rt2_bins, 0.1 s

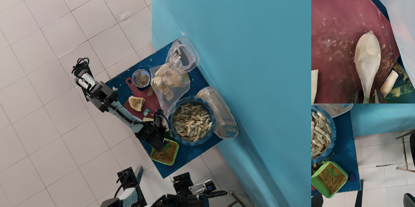R 277 -349 320, 47 2 -88, 1 -100 -1, 94. L 266 -88 23, 46 -1 -89, 70 -61 37, 20. Camera 223 -100 1366, 5 11 -99, 91 -41 0

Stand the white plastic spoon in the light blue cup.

0 128 128 128 128 128 128 0 129 127 129 127 127 128 247
